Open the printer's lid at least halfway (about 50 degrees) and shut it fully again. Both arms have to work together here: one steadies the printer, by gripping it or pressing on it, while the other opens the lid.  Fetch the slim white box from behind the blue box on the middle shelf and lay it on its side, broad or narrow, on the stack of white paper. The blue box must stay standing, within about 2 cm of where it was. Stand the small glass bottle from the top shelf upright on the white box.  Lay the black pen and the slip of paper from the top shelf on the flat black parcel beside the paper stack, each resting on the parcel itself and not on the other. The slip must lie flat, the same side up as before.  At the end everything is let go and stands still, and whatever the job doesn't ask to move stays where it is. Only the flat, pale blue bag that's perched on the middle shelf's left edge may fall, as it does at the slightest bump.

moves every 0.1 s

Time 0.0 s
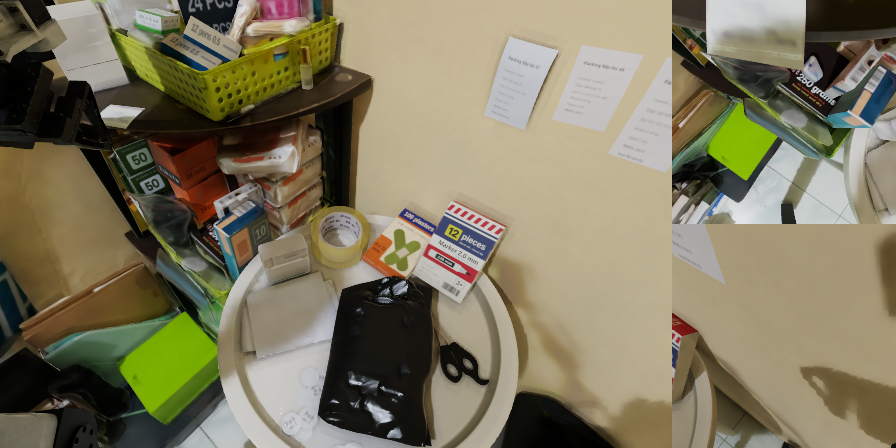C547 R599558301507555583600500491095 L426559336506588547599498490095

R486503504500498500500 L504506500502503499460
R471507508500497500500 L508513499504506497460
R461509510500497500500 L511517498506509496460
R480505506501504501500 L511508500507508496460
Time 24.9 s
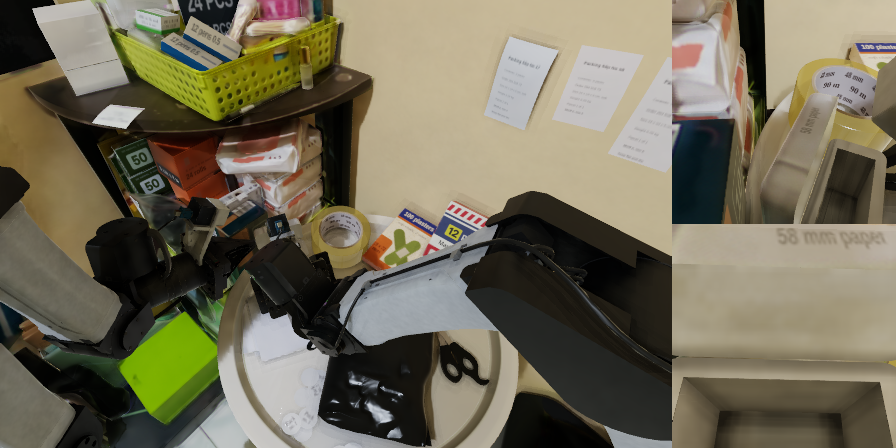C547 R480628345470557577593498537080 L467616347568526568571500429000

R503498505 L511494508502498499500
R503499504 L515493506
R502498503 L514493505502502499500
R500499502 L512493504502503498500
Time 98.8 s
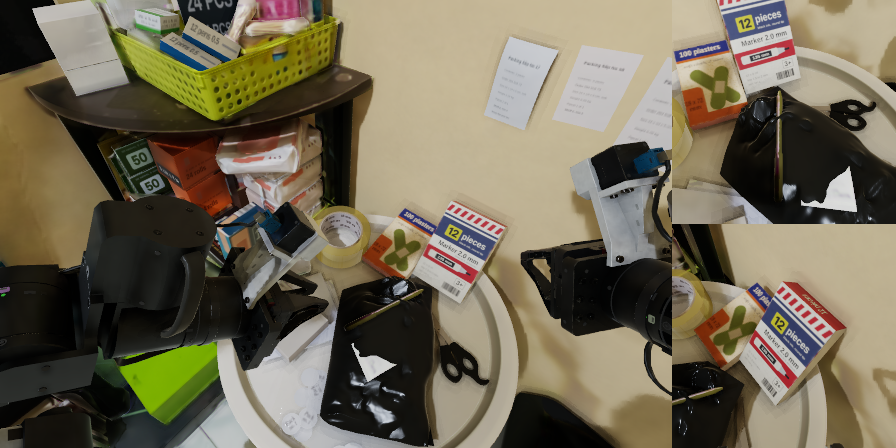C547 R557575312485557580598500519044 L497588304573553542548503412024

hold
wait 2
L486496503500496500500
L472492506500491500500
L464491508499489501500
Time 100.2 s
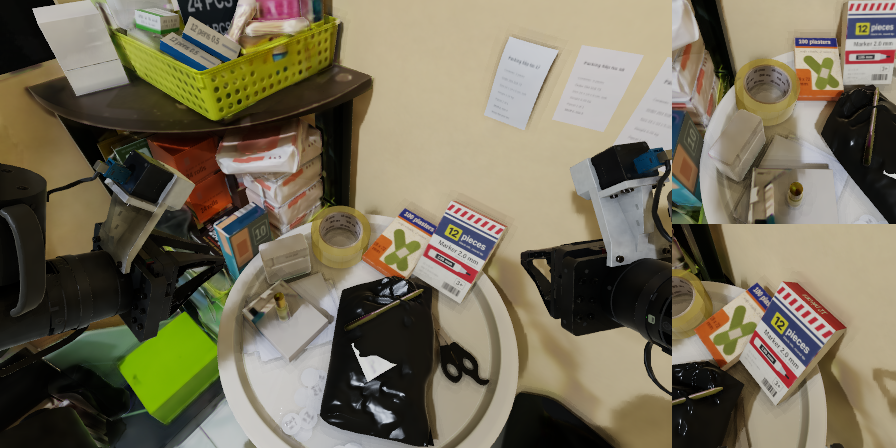C547 R557575312485557580598500519044 L468578310557552564575501433024

L484505497497498503500
L483502499498497503500
L485500499498498502500
L489500499
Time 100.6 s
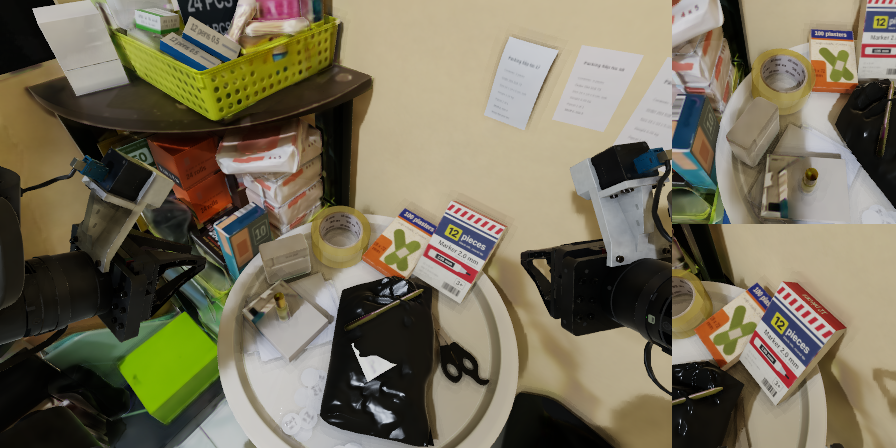C547 R557575312485557580598500519044 L463578311552554566578501438024

L491501499498500502500
L493502498
L494501498499501501500
L492501499
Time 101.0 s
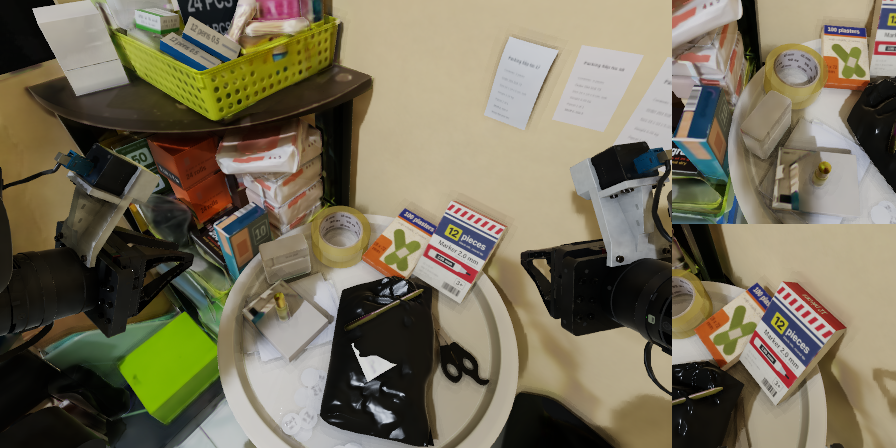C547 R557575312485557580598500519044 L459577311550555567580501440024

L495500498500501501500
L498500497
L502501497500503501500
L502502497
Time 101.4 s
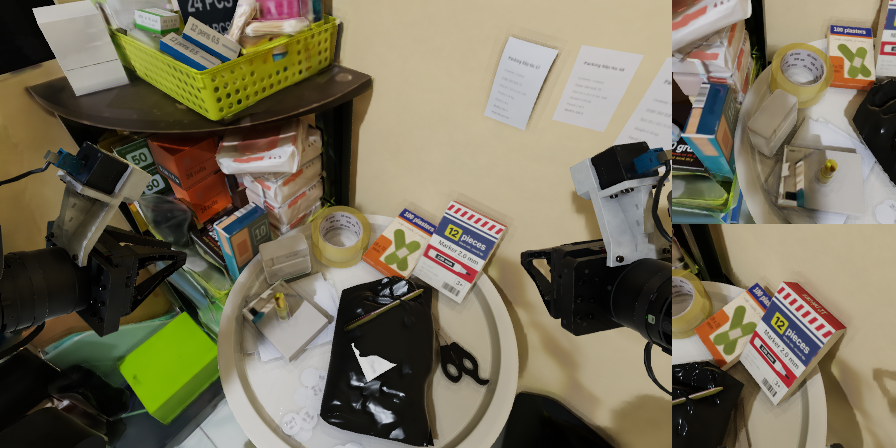C547 R557575312485557580598500519044 L458577311549555568581501441024

L502502498
L502502498
L502502498
L501502499
hold
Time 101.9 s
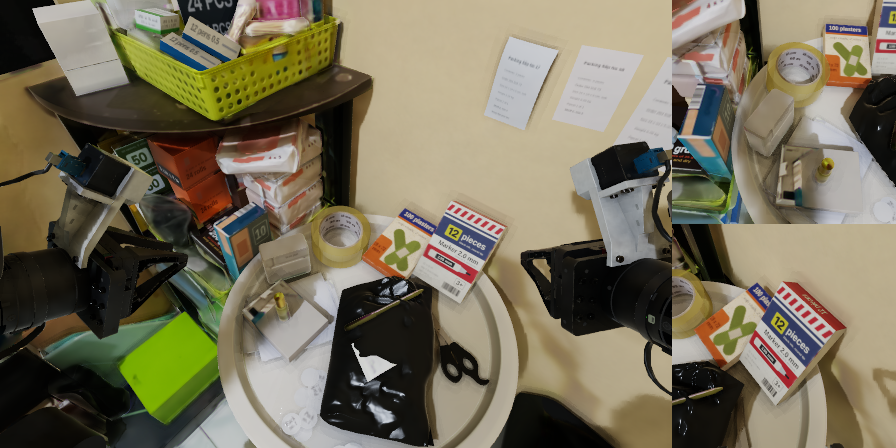C547 R557575312485557580598500519044 L458577311550555567580501440024

hold
hold
hold
hold
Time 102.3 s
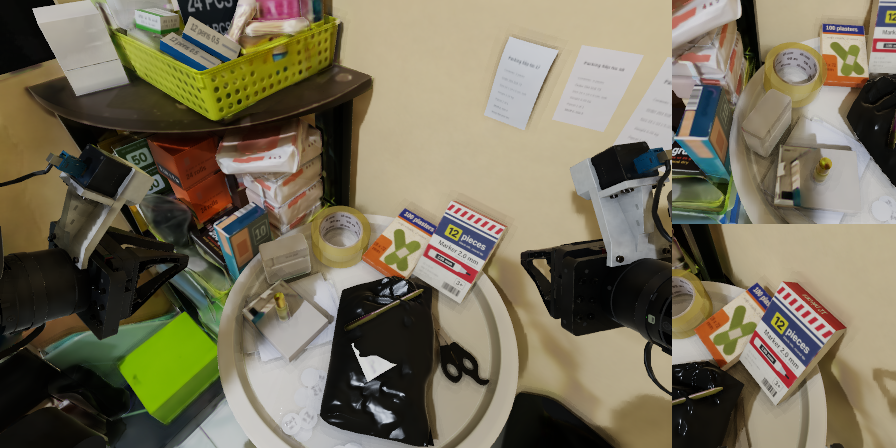C547 R557575312485557580598500519044 L459577311551555567579501439024

hold
hold
hold
hold
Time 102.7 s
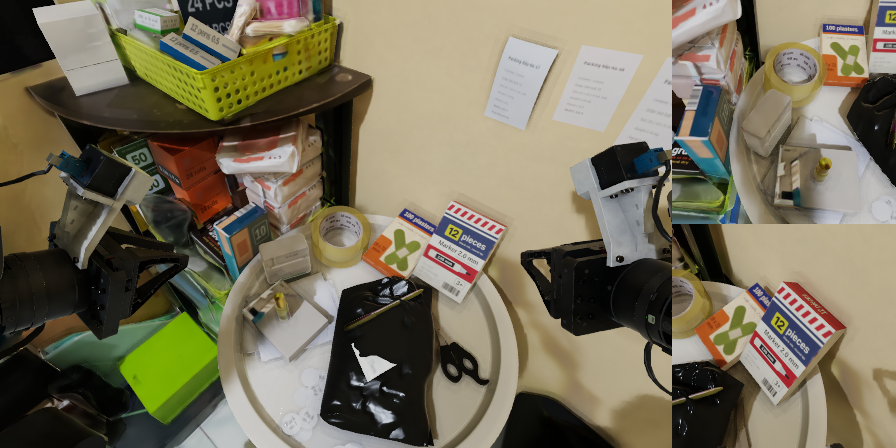C547 R557575312485557580598500519044 L459577311551555567579501439024

hold
hold
hold
hold
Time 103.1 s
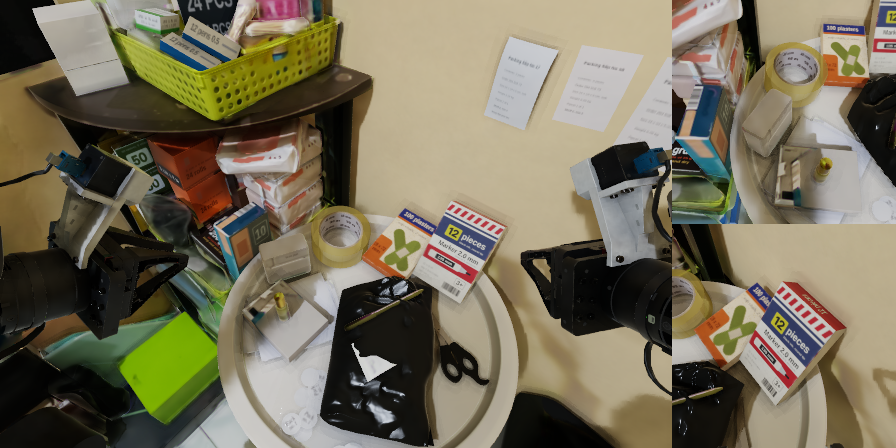C547 R557575312485557580598500519044 L459577311550555567579501439024

hold
hold
hold
hold
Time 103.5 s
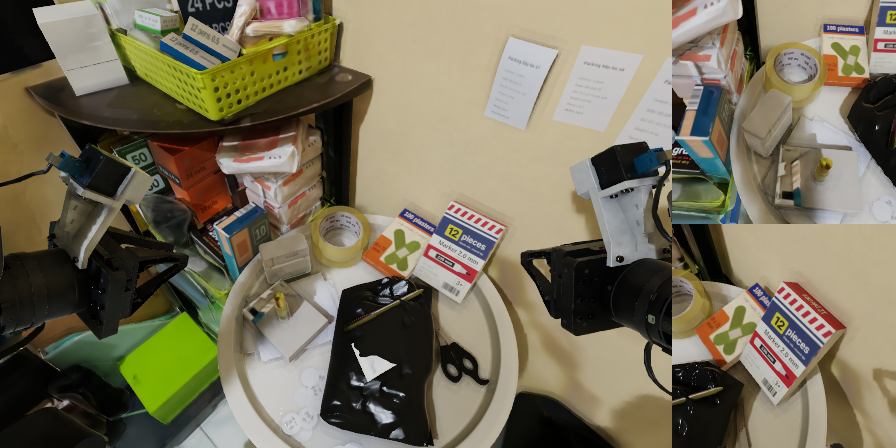C547 R557575312485557580598500519044 L459577311550555567579501439024

done
